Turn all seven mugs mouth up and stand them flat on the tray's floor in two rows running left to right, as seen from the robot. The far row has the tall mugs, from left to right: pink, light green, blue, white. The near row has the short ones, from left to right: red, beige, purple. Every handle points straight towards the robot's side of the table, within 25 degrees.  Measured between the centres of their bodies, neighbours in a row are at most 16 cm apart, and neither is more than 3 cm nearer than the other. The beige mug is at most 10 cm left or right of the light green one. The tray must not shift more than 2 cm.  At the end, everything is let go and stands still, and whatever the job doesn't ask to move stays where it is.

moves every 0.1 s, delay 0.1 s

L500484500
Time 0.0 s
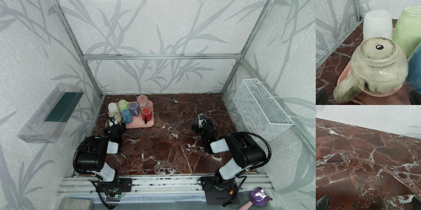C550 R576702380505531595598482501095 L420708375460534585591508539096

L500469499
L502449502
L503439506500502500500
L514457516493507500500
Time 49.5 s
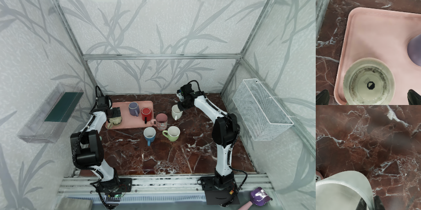C550 R542692402484590541594501534008 L418695388490580559598498519092

hold
R500508499498500500493 L500508503499500500490
R500515497497501502493 L500517506498500500490
R500523497496502503493 L500529507495500499507
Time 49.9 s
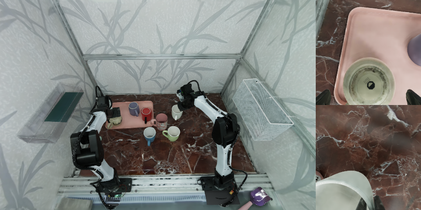C550 R542692403484590541594502534008 L418695388490580559598498519083

R500529496495502503493 L500541508493500498513
R501531495495502502493 L501545505491500498508
R500529495496501501493 L501541503492500498500
R500521495497501501493 L501527503495500499500
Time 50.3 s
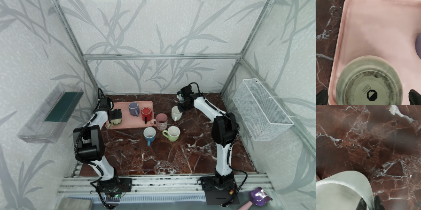C550 R542698403483590539595504532008 L418705389491585553598498519095

R500513496 L501518503
R499508496 L501512503
R500508496 L501510502
R501509494 L501511502
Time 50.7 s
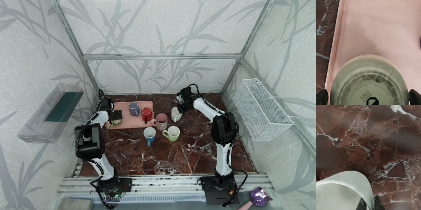C550 R542700403482590539595505532008 L418707389492586551598498519095

R501508494 L501511502
R501506495 L501510501
R500502498 L501507500
R500500499500500500517 L500506499499500500460
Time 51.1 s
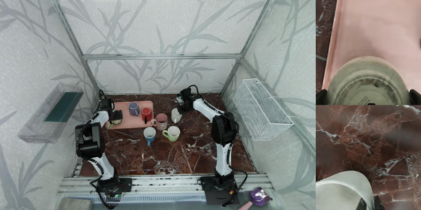C550 R542702402482591537595506531008 L418709390492586551598497519095

R500501499500500500517 L500506499499500500460
R500488499500500500513 L500506499499500500460
R503477496 L500507499499500500460
R498466491501498504500 L499485504503500501460
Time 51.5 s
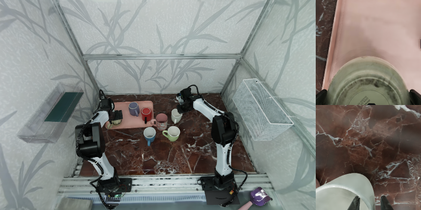C550 R542701402480590538595507531023 L418709390492586551598497519095

R492459487503496510500 L498463508506500502490
R485461478506493519500 L501443506506500500490
R479464473509491526500 L504424505506500498490
R473467473511489532540 L520419503509500489490
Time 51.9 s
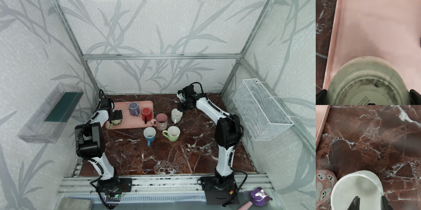C550 R539691399468585541592517535023 L418707389493587548598498519095

R467466478514488535540 L536421498511501479490
R463462483516488537524 L552431489511502470490
R462459483517488538500 L564436485510503463490
R462455484518488538500 L571438486511504460490
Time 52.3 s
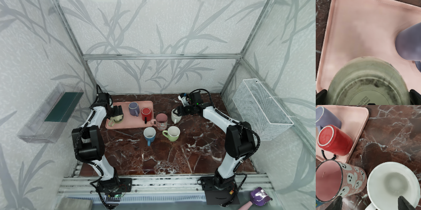C550 R532685390439566544579542545064 L426695388507587549596481522095

R463452483519488539500 L573438486511504458490
R464450483520488539500 L574441483511504456490
R464448481520487539500 L574440484511504455490
R467447481520488537500 L574437485512504454490
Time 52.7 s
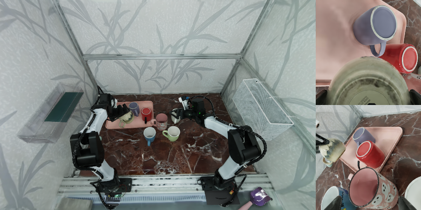C550 R522678383415530544552563558065 L447688381540577549579444524095

R469448481520489535500 L574432488514505454490
R479463487514492524500 L574428487515505453490
R489478493509496514500 L573425485514505452490
R496485497506499507500 L572422483514505452490
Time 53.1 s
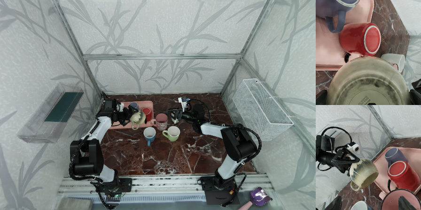C550 R515668379408502538530565570065 L464684376562560550555421526095

R498493499503500504500 L570418483514505452490
R498501500 L563416484515504455490
R498505500 L555414484516504457490
R498508501 L535418490518503468490
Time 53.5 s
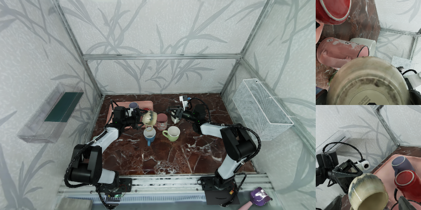C550 R515663378407494537525563574065 L484679370579535550521407531095

R498508501 L518423495519502478490
R499505501 L506430499520501486490
R500502501 L502439498519502490490
L501445497518502493490
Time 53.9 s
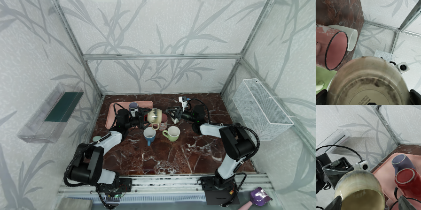C550 R514665378407495536525564573065 L491672369584520551504405531095

L501448496518502494490
L501452496517502495490
L502461497514502496490
L501474499510502498490
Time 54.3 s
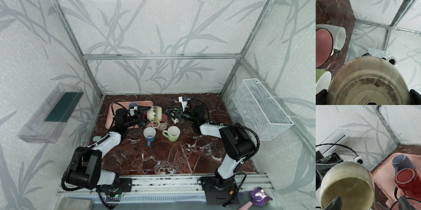C550 R515665378407495536525564573065 L491664368585512552500402522095

L501486501505501499490
L500495502
L499499502
L499501502
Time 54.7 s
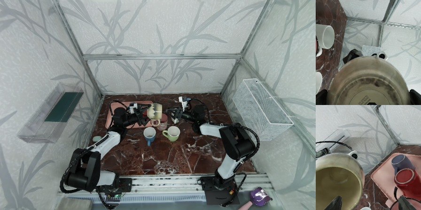C550 R515665378407495537526564573065 L491659367586507551498401516095

L499501502
L500502501
L500503501
L500503501
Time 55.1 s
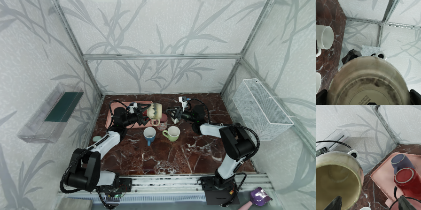C550 R515665378407495537526564573065 L491658368586506551498401515095

L500503501
L500503501
L500503501
L500503501
L500502501
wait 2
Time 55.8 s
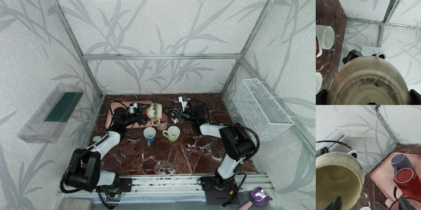C550 R515665378407495537526564573065 L491659368586507551498401516095

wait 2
R491500500
R482500500499501500500
R471500501
R466499506499503501500
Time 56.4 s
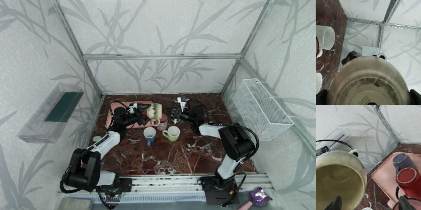C550 R511665377407496536525564572065 L491659368586507551498401516095

R469495511500504501500
R474493513501504501500
R486492513501504501500
R494494510501503501500
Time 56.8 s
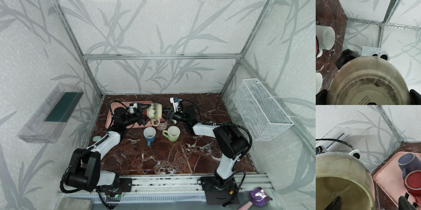C550 R501665378407496537526565572065 L491659368586507551499401516095

R499497508500502501460
R499497506500502501460
R499497505501501501460
R499496505501501501473
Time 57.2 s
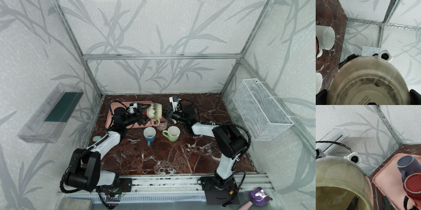C550 R500665379408496539527565571016 L491659368586507551499401516095

R499496504501500501484
R500497502503500500492
R500497500505499499493 L501500498497501498490
R500497499504499499493 L501500498497501498490
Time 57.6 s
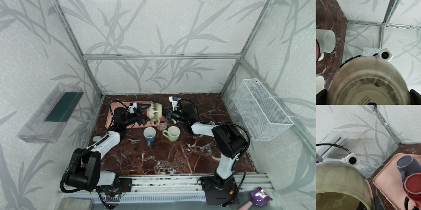C550 R500665380408496540527567569007 L491659368585507552501401512095

R500497499504499499493 L500500498497501498514
R499497499504499500493 L500500498497501498500
R510497496504499498493 L489500497497501498500
R522498494500500497493 L479500497
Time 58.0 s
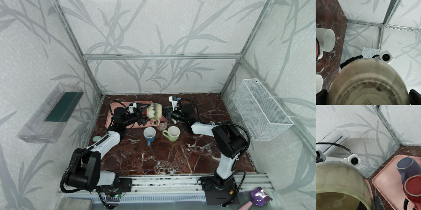C550 R500664379408495538527563573007 L490659369585507552498401516096

R530497483498500488493 L468501497503501502500
R535492471497500481493 L460501497504500503500
R530477457499498476493 L473506495503501504500
R525465448502496474493 L488513494501502504500
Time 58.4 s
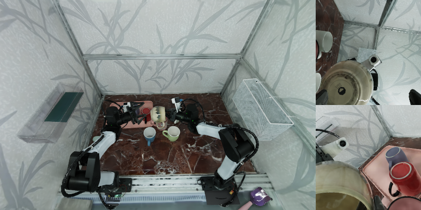C550 R508668377409511539538557573007 L480655369585504553494401515096

R522470444501496471493 L499516495500502505500
R522478446499497468493 L500517496499501505500
R524487447497499466493 L499517498499499505500
R528492446496500465493 L499518499499499505500
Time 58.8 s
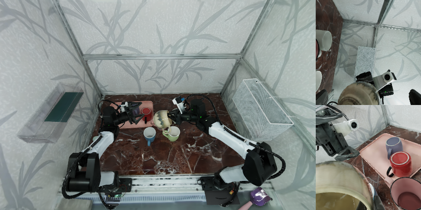C550 R513657361415538536549534580007 L478654368586503551495401514096

R521512451496501461493 L498517499499499504500
R515528457498502458493 L498515499499498504500
R504551466499502453493 L499513499499498503500
R499567477501504449493 L499510500
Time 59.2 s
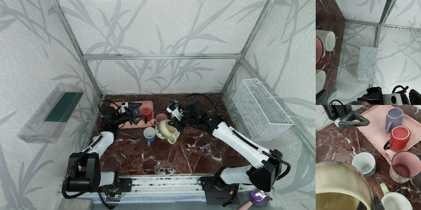C550 R512663346436570532552510585007 L478657368586506551498401515096

R497574488503506449493 L499505500
R499571493506507451493
R505552499508508466493
R508536504508510480493
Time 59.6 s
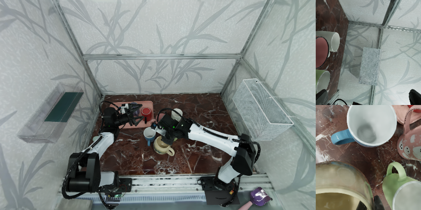C550 R506690339474592529544484589007 L478659368585507552499401515096

R511511506507511493493
R511500507505512498493
R509496504503511501493
R508496502502510501493
